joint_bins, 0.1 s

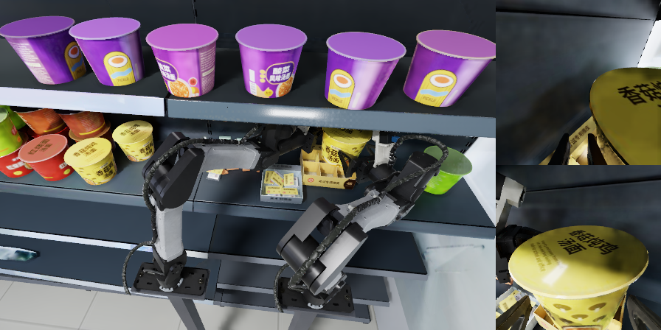R joints -48 63 39 10 -74 -9, 297 -289 173, 89 45 -6, 45 -89 -6, 93. L joints -45 102 73 22 2 0, 391 -195 174, 68 -73 -11, -73 -68 0, 19. Camera -277 -49 657, 71 8 -70, 11 -99 0

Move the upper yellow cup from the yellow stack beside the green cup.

118 140 139 117 127 116 255 123 144 152 117 132 128 54
